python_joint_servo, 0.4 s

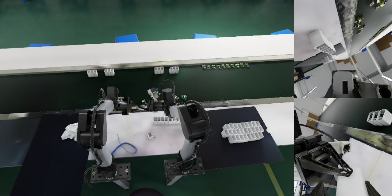R joints 11 100 42 21 -61 31, 338 12 165, 23 93 -29, 36 -36 -86, 55. L joints -4 99 56 -23 54 -89, 340 39 154, 18 -82 -54, 90 -8 42, 23. Camera -157 8 984, 56 -3 -83, -7 -100 -1
right.servo_j([0.183, 1.744, 0.728, 0.369, -1.059, 0.536])
right.gripper.move(0.055)
left.servo_j([-0.074, 1.727, 0.972, -0.399, 0.942, -1.548])
left.gripper.move(0.023)

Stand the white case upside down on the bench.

right.servo_j([0.184, 1.748, 0.730, 0.354, -1.053, 0.516])
right.gripper.move(0.057)
left.servo_j([-0.064, 1.727, 0.980, -0.410, 0.944, -1.543])
left.gripper.move(0.000)
